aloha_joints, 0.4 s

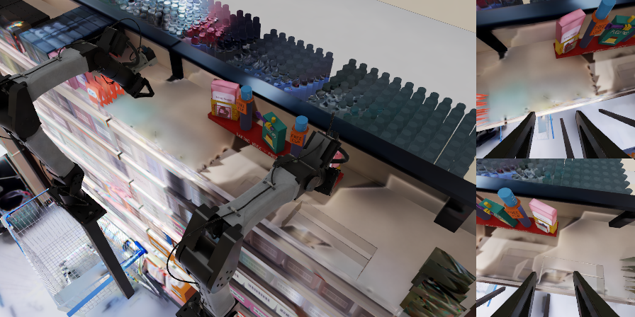R joints -3 85 75 -35 -7 -9, 418 -301 252, 69 8 -72, 15 -99 3, 55. L joints 9 80 74 -50 12 16, 359 320 251, 58 -13 -80, -20 -98 2, 59. Camera -190 -532 1023, 50 42 -75, 64 -77 0
[0.149, 1.395, 1.298, -0.871, 0.215, 0.277, 0.64, -0.051, 1.490, 1.301, -0.618, -0.118, -0.161, 0.59]

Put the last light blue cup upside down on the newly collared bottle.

[0.149, 1.395, 1.298, -0.871, 0.215, 0.277, 0.64, -0.097, 1.434, 1.300, -0.676, -0.150, -0.205, 0.59]
